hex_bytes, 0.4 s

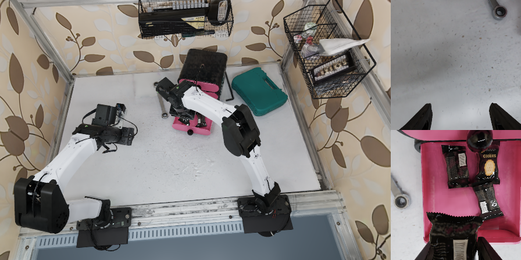R -52 851 576, 8 93 36, 97 1 -23, 43. L -299 840 467, 9 88 47, 98 0 -19, 65. Camera 969, -1 87 50, 100 1 0

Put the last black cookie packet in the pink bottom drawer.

8247FCA338187E679491B80080080080080080047A
